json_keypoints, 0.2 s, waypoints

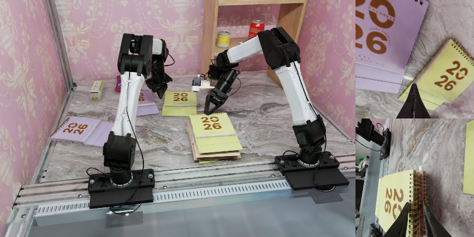R 279 -28 67, -46 58 -67, 82 -2 -58, 29. L 465 144 51, 16 -7 -99, 43 -89 13, 0. Camera -635 224 657, 83 -12 -55, -14 -99 0
{"right": {"points": [333.7, -98.1, 147.2, 258.5, -27.7, 80.9, 298.6, -28.6, 52.7]}, "left": {"points": [446.4, 152.5, 169.4, 469.5, 135.5, 52.4, 460.8, 153.3, 49.8]}}

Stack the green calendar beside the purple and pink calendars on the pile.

{"right": {"points": [336.0, -99.8, 161.2, 260.7, -30.4, 94.1, 301.1, -31.2, 65.9]}}
